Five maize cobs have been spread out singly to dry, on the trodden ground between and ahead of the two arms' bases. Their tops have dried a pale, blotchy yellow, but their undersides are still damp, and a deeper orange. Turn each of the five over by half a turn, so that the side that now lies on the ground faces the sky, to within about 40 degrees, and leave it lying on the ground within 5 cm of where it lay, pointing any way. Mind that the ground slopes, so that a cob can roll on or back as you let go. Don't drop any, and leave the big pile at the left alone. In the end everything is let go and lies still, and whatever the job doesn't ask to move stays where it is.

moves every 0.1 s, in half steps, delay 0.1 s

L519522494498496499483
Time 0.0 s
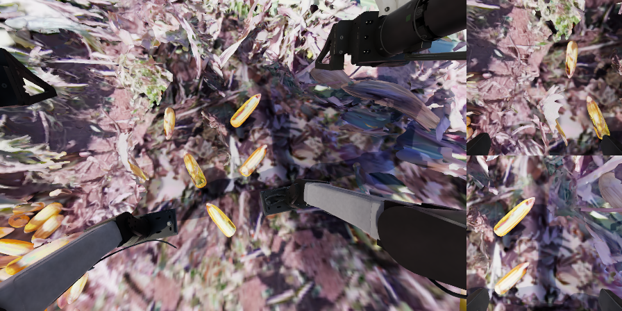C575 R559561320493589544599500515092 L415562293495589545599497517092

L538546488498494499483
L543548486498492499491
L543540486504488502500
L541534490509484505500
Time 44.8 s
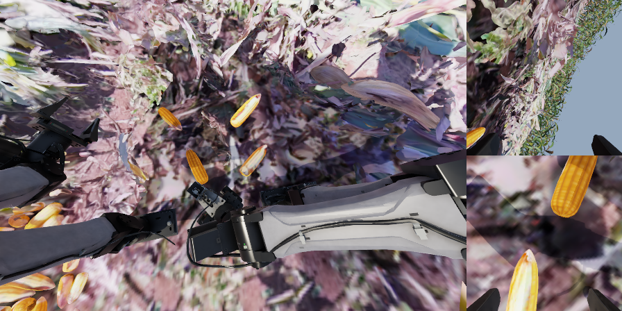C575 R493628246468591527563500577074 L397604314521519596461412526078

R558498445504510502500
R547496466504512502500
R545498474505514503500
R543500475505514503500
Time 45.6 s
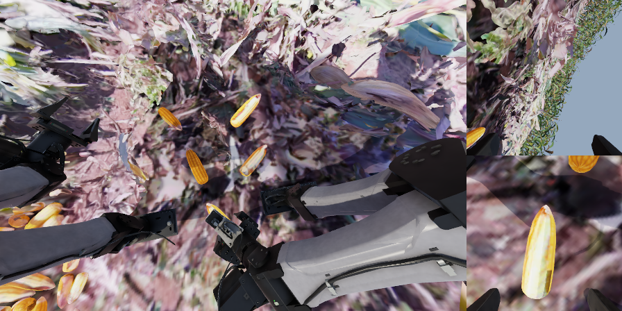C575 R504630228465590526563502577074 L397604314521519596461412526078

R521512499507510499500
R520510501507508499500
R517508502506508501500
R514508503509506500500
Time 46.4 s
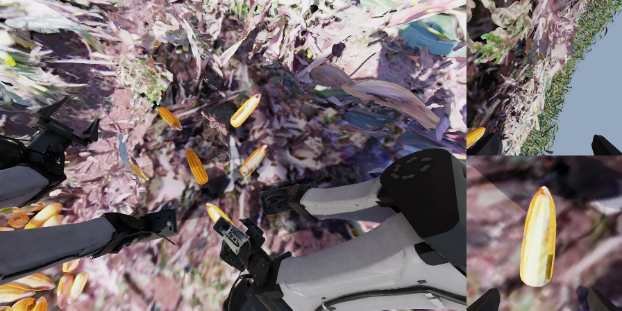C575 R508633224467590528566501575074 L397604314521519596461412526078

R506500510506504501500
R504500509506504501500
R503500511506504501500
R503500511
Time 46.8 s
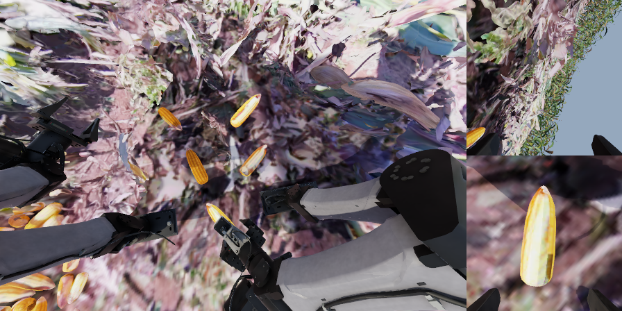C575 R508633224466590529566501575074 L397604314521519596461412526078

R504498509
R505500507
R506500505
R504500505
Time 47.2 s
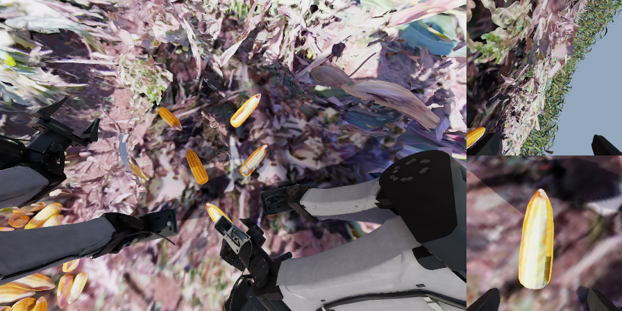C575 R508633225466589530567500574074 L397604314521519596461412526078

R504500502
hold
hold
hold
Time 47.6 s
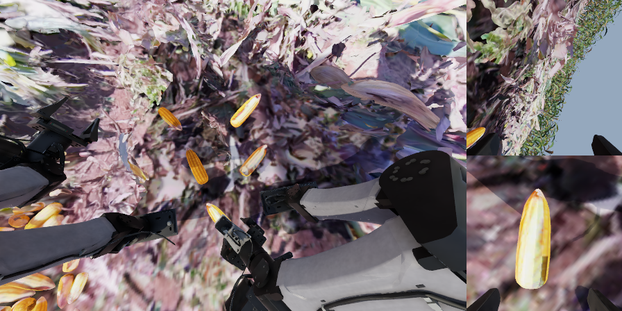C575 R508633225467589531567499574074 L397604314521519596461412526078

hold
R482522509494502495500
R465546515489506490500
R449566521482506486500
R457554505481502490500
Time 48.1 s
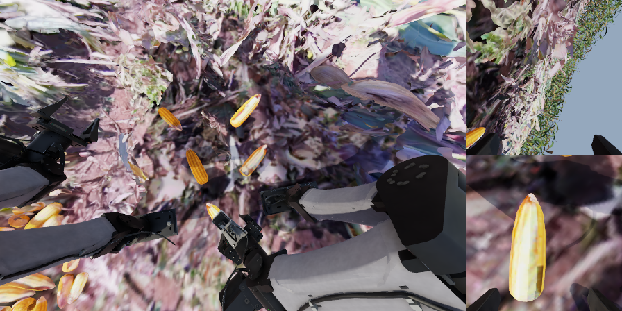C575 R506638231473590535571494570074 L397604314521519596461412526078

R452554493477496492500
R447560490473496495500
R451556490476496494500
R453550491479496501500
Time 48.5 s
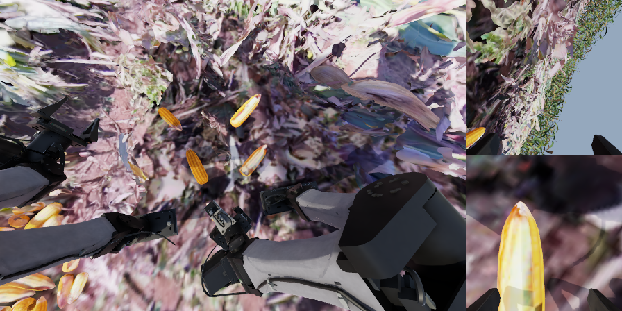C575 R501647234480593531573493568074 L397604314521519596461412526078

R458548489483492502500
R464542490485494503500
R469532490487494504500
R474518484486494506489
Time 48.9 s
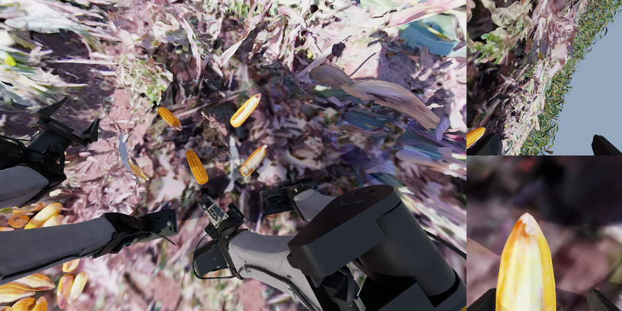C575 R498653235481594529573493568074 L397604314521519596461412526078

R479510484487494507489
R483506484488496505494
R487506486489496503500
R489506487489498503500
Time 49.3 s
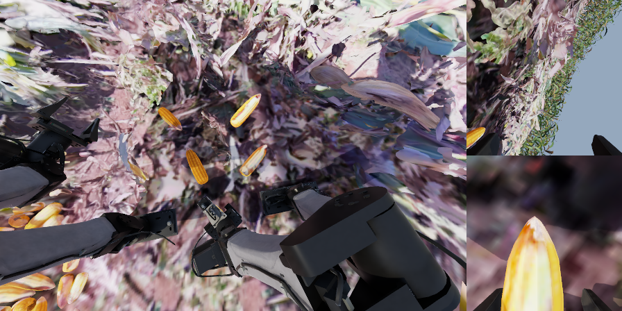C575 R497654235480594528572495569064 L397604314521519596461412526078

R489506487489498503500
R489504490490498502490
R492504494493498501490
R496502495496498500495
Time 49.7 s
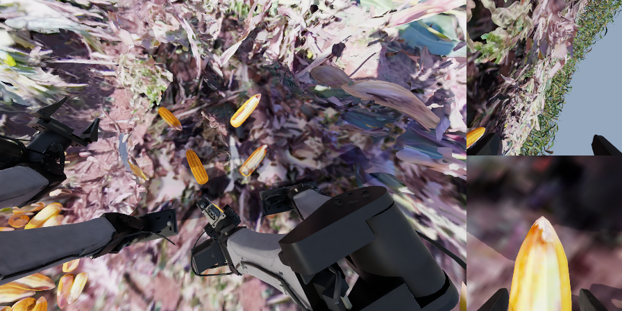C575 R495654234479595524571498570055 L397604314521519596461412526078

hold
hold
hold
R502500501502502501479
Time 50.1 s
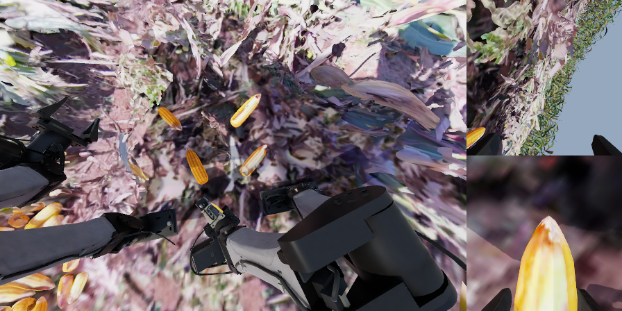C575 R495655233478595523571499571055 L397604314521519596461412526078

R502500501502502501479
R502500501502502501489
R501500503502502501489
R501500503502502501489
R501476507 L516498495500504500500
R500452509 L531494492500510500500
R497428523496506507490 L549492488500516500500
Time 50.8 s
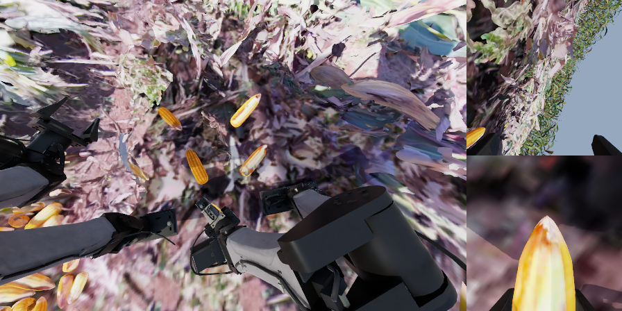C575 R495654233479595523571499571046 L397604314521519596461412526078

R491406534489512517490 L566490482500520500500
R490422531489510517490 L567494483498520499500
R497434541484512517490 L577496482498524499500
R499444549481512519490 L583500480497526496500
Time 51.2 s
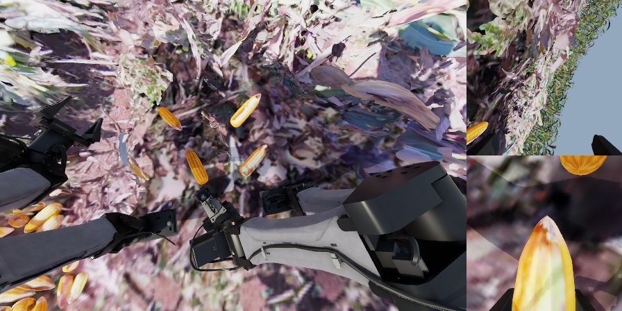C575 R493643238471594520576510565046 L402602313526518595464411527078

R499452540483510516490 L571502481497522496500
R488446541480510526490 L576500479497524496500
R480448543475510530490 L581500479497526496500
R480456535479508527490 L574500480497524496500
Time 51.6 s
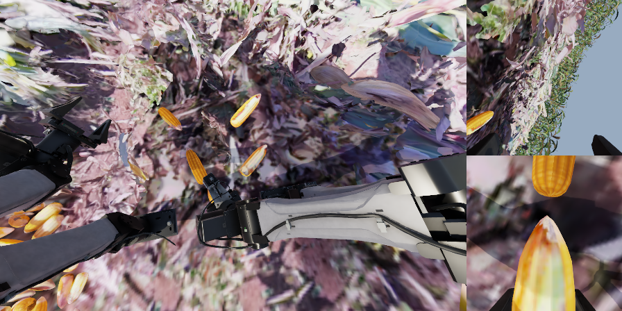C575 R496638249467593515582520554046 L411601312533519592466411530078

R466450539480508535490 L576500479499526497500
R456446540476508542490 L580500476496526498500
R458450537480506539490 L573502477496522498500
R452444545480506543490 L576500476497524496500
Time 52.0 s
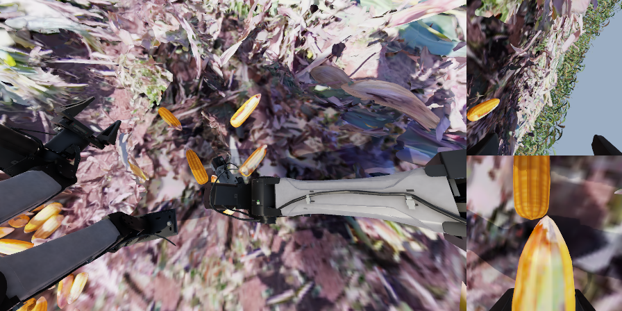C575 R497635259461591511586532539046 L419600311542519589469411533078

R445440545477506549490 L578504476497526496500
R448444538481504544490 L568508477496522495500
R446438546484504548490 L574502475497524496500
R443434549481504553490 L577500475497524496500
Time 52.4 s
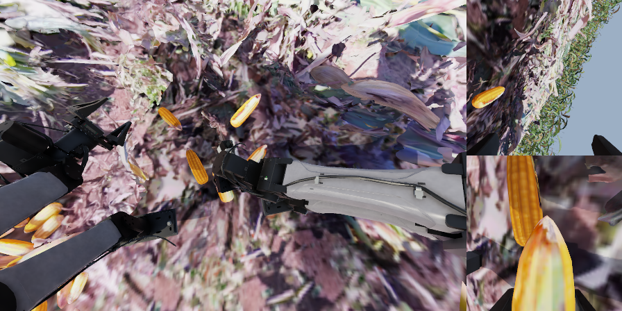C575 R495633266452588506585545528046 L427600311548519585472411536078

R446438546486504549490 L569502475497522496500
R444436552487504552490 L571504476497522496500
R440434554486504553490 L574506475495524497500
R447440549488502548490 L564506477495520497500
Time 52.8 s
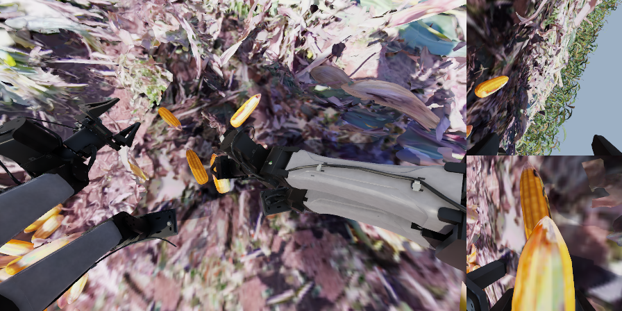C575 R493630275441580503580559511046 L436599310557518580476411538078

R447436558489504551490 L564502477495520497500
R441428566489506555490 L567504476495520497500
R445430557492504550490 L559508479495518497500
R441422569493508553490 L560510480495518497500
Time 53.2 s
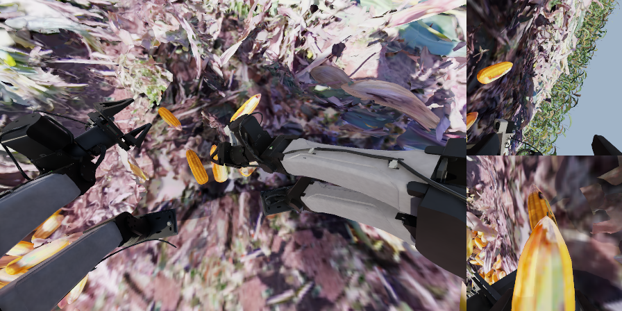C575 R493630283433575502575567499046 L444598309564518575480410539078

R437410578492510559490 L562510481493516496500
R441412570496508555490 L555508481493514496500
R440404584497510557490 L554506483495514497500
R437398591496510559490 L554502488498514499500
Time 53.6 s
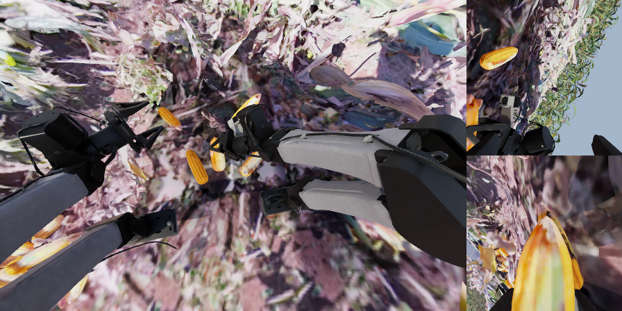C575 R491629291425566503565574483046 L453598308570519568482411543078

R442404580499508554490 L547500488500512500500
R446402587499510554490 L546500490500512500500
R447396588497512557490 L547500493500512500500
R453404577501508550490 L539500494500512500500
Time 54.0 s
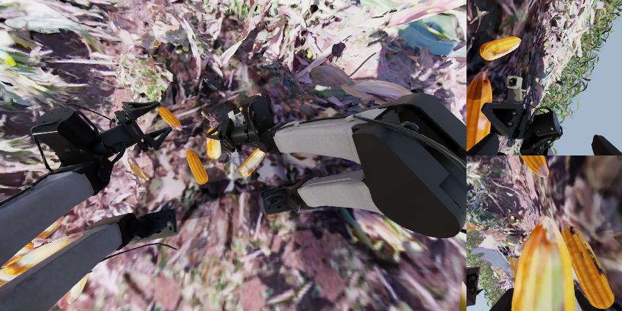C575 R487626302416554507549580467046 L461598307576519562486412545078

R456400581503508551490 L536502496500512500500
R456396576505506550490 L531500501500510500500
R459400578504508549490 L535496502502510501500
R464404560509502543490 L525490504504508500500
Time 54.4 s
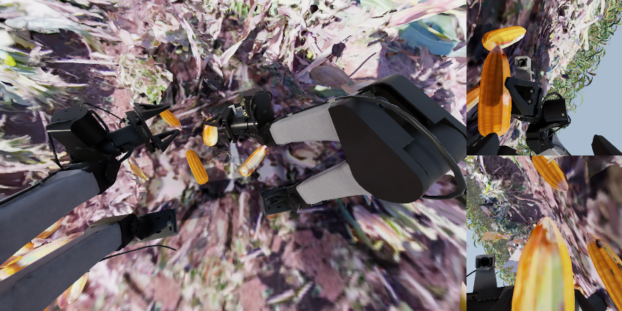C575 R485624310412545512536582456046 L466600306579521558488413547078

R466404552511500540490 L519488508506506501500
R468406549513498536490 L516490508504504500500
R470410548514500534490 L519490508504506500500
R472414544515500532490 L517490507504506500500
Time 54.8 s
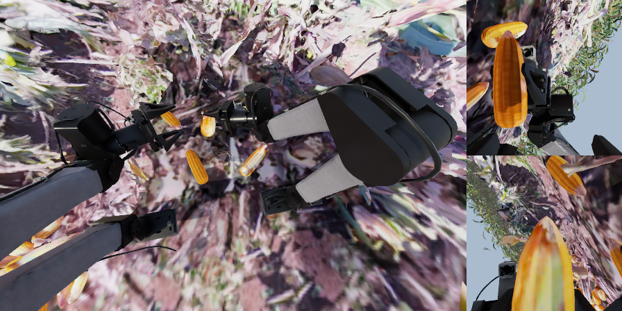C575 R483620316409538516526582450046 L468600306580521556489413548078

R475416539516498531490 L514490507504504500500
R475418539516498529490 L515490506504504500500
R476416542518496530490 L513490505504504500500
R477416540518496530490 L513490505504504500500
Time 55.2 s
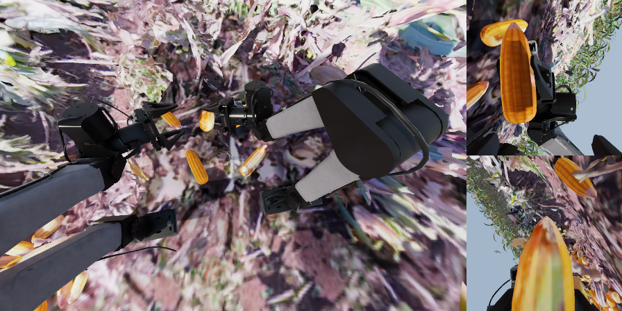C575 R482619320408534519519582445046 L470600307581521555490413548078

R478420534520496526490 L511490506504504500500
R479422527521494525490 L512490504504504500500
R480424521522492523490 L510490503
R480426521523492521490 L508488502
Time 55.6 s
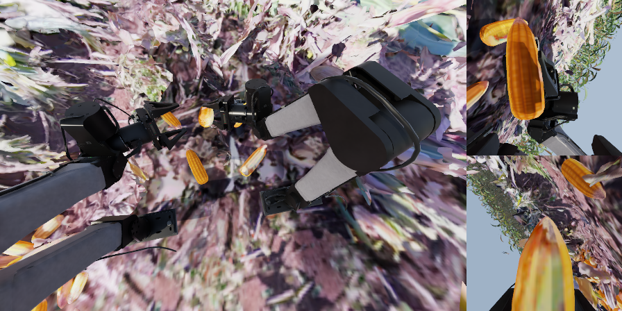C575 R482618322407531520515581443046 L471600307581521554490413548078

R481428519524490519490 L508490502
R481428519524490519490 L507490504
R484436517523492517490 L506492501
R491452509518494514490 L504494502
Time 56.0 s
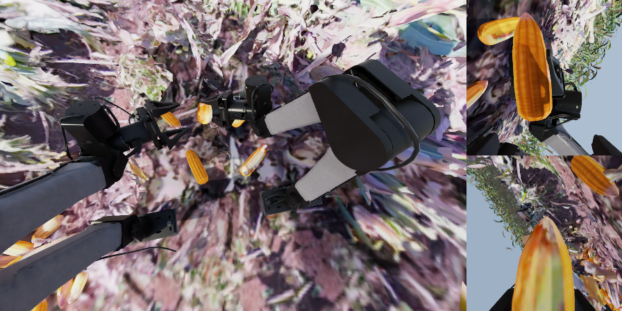C575 R480613324405526519512584448046 L471599307582520554491412547078

R496470503511498508490
R498480504509500505490
R499486502
R499492502
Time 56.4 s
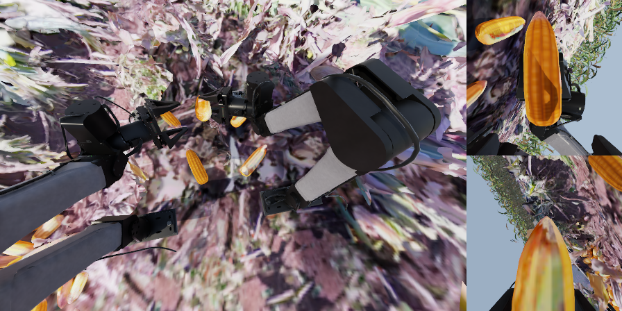C575 R479610324404521519510587452046 L472599307582520554491412546078

R501494503
R500494500
R500496500
R502496501
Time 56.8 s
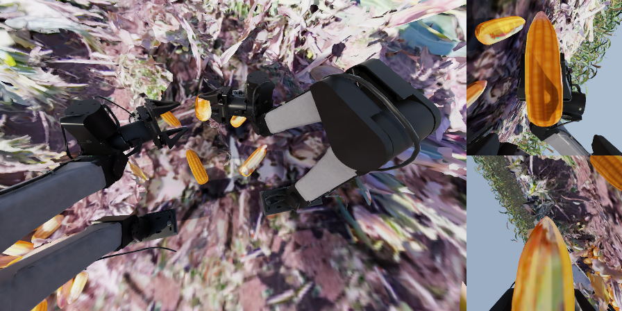C575 R479609324404521519510587452046 L472599307582520554491412546078

hold
hold
R502504501
R502506501
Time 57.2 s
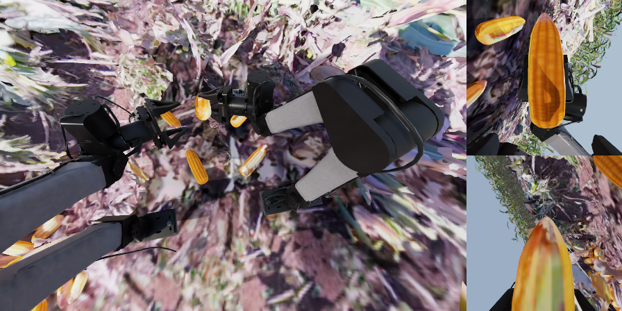C575 R479608324404521519509588453046 L472599307582520554491412546078

R500504500
R500504500
R500504500
R502504501
R502504501
R501504498
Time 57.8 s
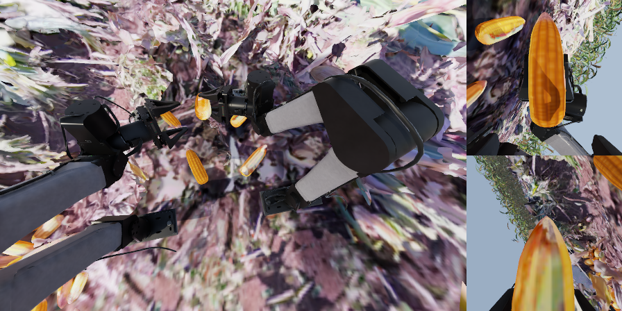C575 R479608324404521520509588453046 L472599307582520554491412546078

R499504497 L523504517496500498500
R501504498 L547510536494500499500
R501504498 L543510534
R501504498 L536508539
R501504498 L532506542500492500500
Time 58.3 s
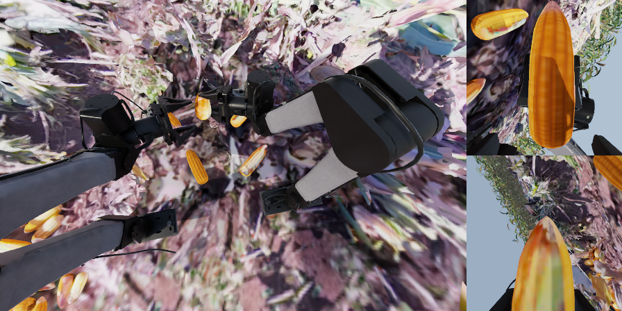C575 R480608324404521520509588453046 L479601311584521551492413549078

L535508541
R501504498 L532506537
R499504497 L517504527503494499500
R501504498 L509502521503494499500
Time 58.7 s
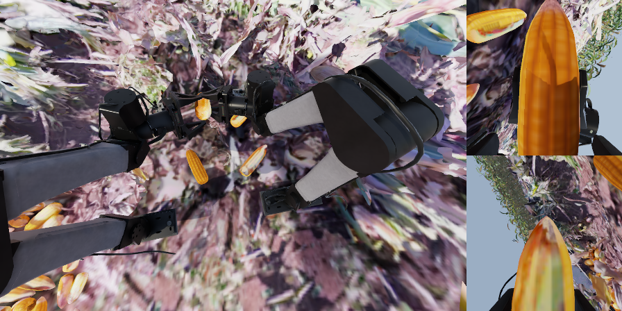C575 R480608324404521520509588453046 L486602316584521550492414550078

L502502514501494498475
L500500509500496500475
R499504497 L496500507502496501487
R499504497 L497500505
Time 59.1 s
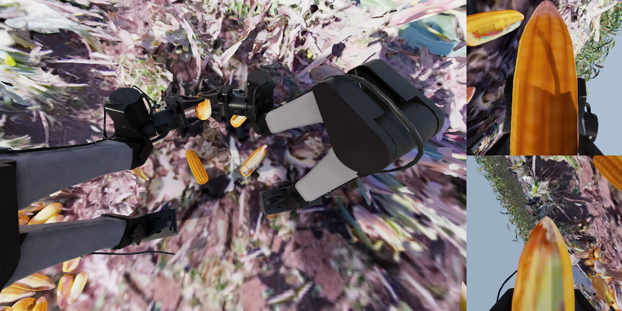C575 R480608324404521520509588453046 L486602317583521551491414550054

L496504503
L496504503
L496502503500498500480
L496502503500498500480
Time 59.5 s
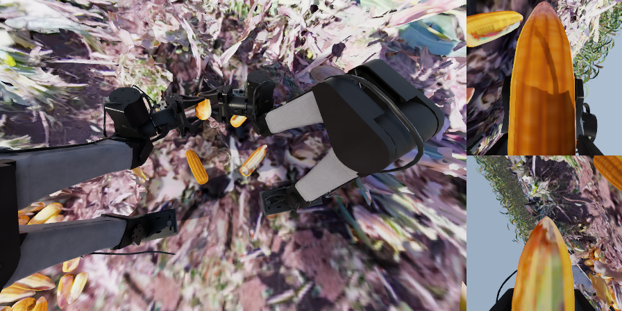C575 R480608325404521521509588453046 L486603317583521551491414550049

R501504498 L496500503502498501485
R501504498 L496498503502498501486
R499504497 L496498503502498501486
R499502497498498499534 L496500503
R499502497498498499534
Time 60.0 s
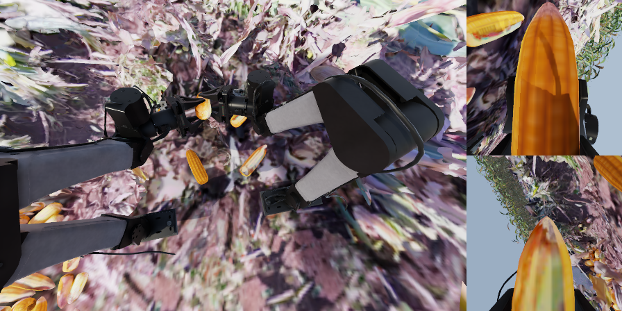C575 R480608325404521521509588453057 L486603318583521552491414550048

R501504498498498499521
R499502497 L502498496
R499502497 L503496495
L503498495
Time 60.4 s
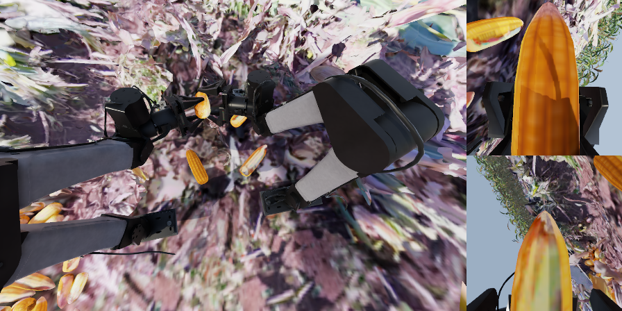C575 R480608324404521520509588453078 L486603318582522554490414550048

R520500492 L492496473
R539496486 L480494451
R553494480499502493500 L481496424506512514490
R558498476498502486500 L486484409516520526490
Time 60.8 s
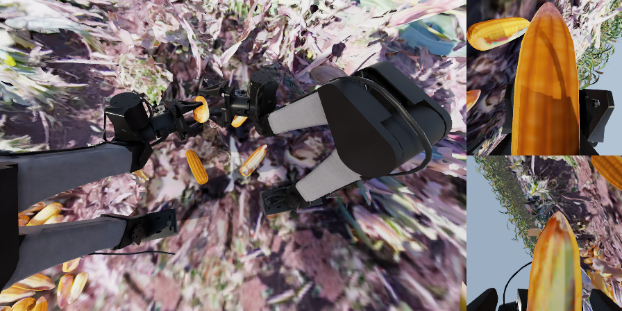C575 R484607323404521520510588453078 L483606313581525553492415552048

R538502479498500486500 L498480431515520524490
R533516476498502478500 L503504420509524530490
R535528473492504471500 L507532409503524538490
R532530478493506474500 L504534419499520531490
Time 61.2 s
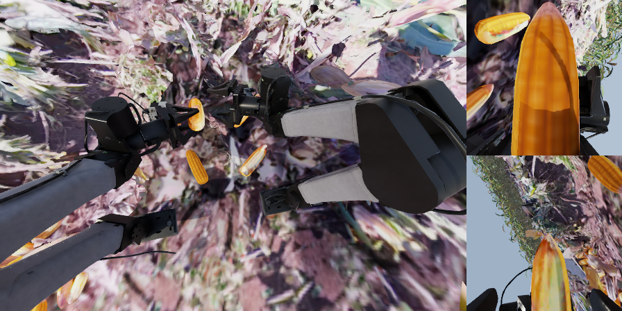C575 R489604320406527520516588455078 L482601304581530550507410543048

R540530480494510468500 L508532412502522535490
R545538478494514461500 L507538409502520539490
R541538486494512465500 L505536421500518534490
R545536483494514461500 L503536416501518537490
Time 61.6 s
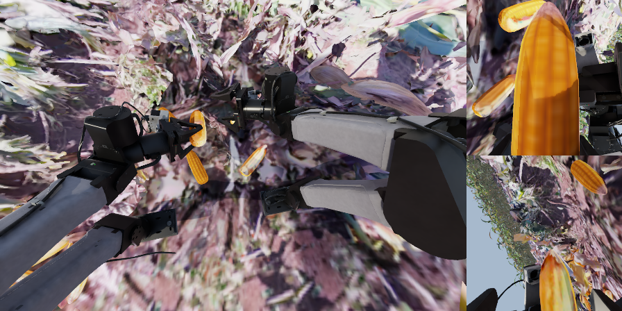C575 R493604316410538522525586456078 L485603293581540543526410536048

R549540480494514456500 L503544413503518542490
R541532486495514461500 L501538424500514534490
R542524484499512459500 L501538421504516536490
R545526483498514456500 L497546419503514542490
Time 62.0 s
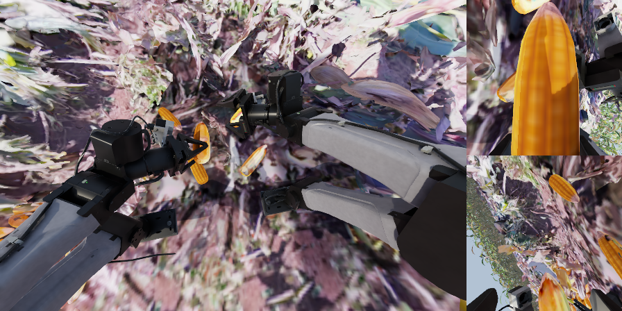C575 R499608312419552525536580452078 L487606283577551538542414529048

R536518487499512463500 L496540430501512537490
R539516482501512460500 L495540427505512539490
R542520479501512455500 L491546427506510544490
R535518485500510462500 L491540439506508537490
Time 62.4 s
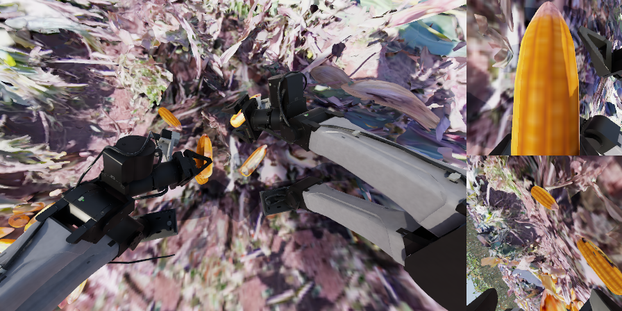C575 R503609307429565527548573451078 L490609271572562533559421520048

R541516483501512460500 L487542439505508539490
R546520481501514455500 L481546441507504542490
R540514485503512461500 L484538449506502537490
R542514484503514459500 L485536447508502536490
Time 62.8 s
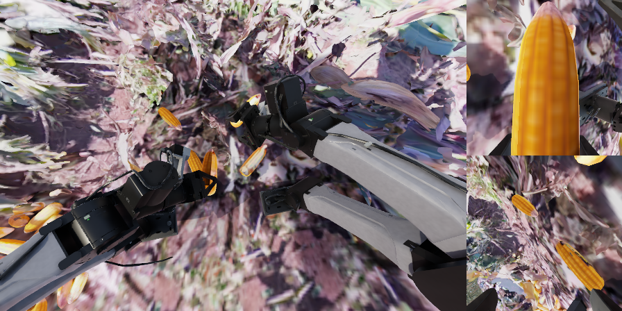C575 R507611302440575529558565450078 L493615257565572525573432507048

R548516482504516454500 L483536455513498540490
R540514487503514461500 L485530463512498533490
R546512486503518459500 L486530466513496536490
R551514484503520456500 L487528468518494539490
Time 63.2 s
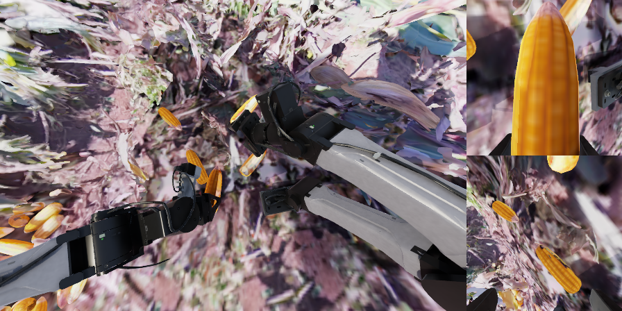C575 R511614298454584530567555450078 L493621249554580525583444499048

R543510486503518463500 L493516474516496531490
R548512487503520461500 L499516472518498530490
R551514484505522455500 L495522475521496533490
R544510489504520462500 L494514477519498528490
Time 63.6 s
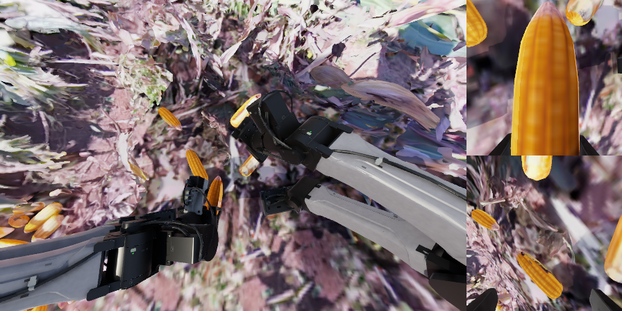C575 R515617293469590531574544449078 L495627239542587525591460489048

R549514488506522458500 L495520475518500530490
R554518488506524454500 L492526476521500533490
R545516487505520460500 L490522484520500531490
R550516490507522456500 L490530481521504533490
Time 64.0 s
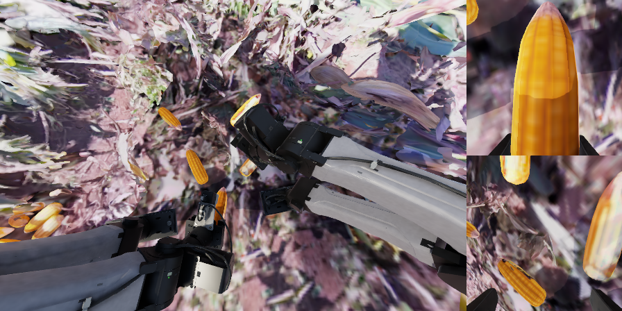C575 R518619289483593532578532447078 L497634230530592525595475480048

R553518489508522455500 L488536485524506535490
R545514492508518459500 L488532489524506533490
R546514495510518460500 L484532496522504527490
R544512498511518461500 L484528505521500520490
